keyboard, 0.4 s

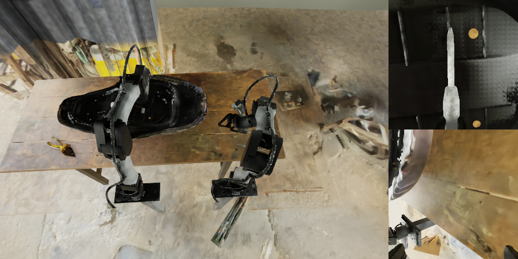R 155 852 453, -70 70 16, 71 70 10, 93. L -247 832 559, -12 97 21, 99 14 -8, 12. Camera 989, 0 89 46, 100 0 0

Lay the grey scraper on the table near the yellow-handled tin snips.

R> a32 r4 w18 k3 e11 j7 L> a14 r22 i1 x12
